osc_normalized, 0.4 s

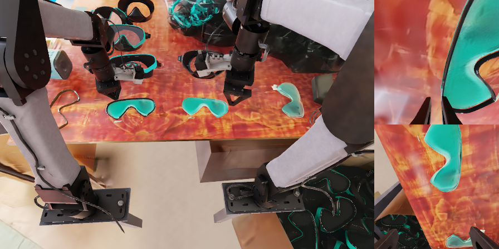R 270 -167 140, 0 0 -100, 97 -25 0, 91. L 351 203 28, -1 -2 -100, -97 -26 2, 15. Camera -85 -3 555, 51 -6 -86, -6 -100 3

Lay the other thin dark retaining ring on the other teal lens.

[0.000, 0.000, 0.000, 0.000, 0.000, 0.000, -0.99, -0.149, 0.300, 0.029, 0.013, 0.001, 0.451, 0.36]
